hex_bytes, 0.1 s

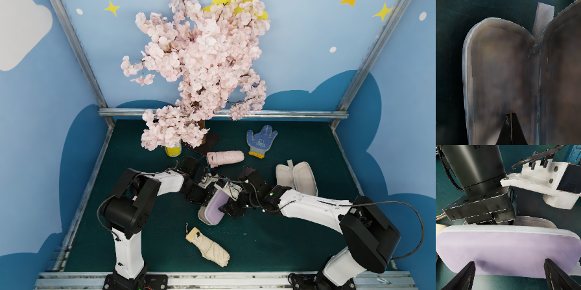R 55 807 390, -59 75 30, 46 0 89, 79. L 12 871 406, 69 72 -8, 63 -65 -43, 0. Camera 891, 2 78 63, 100 -3 0

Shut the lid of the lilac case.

8008008008008008001F47C27EF75B8357FC7F7CA4
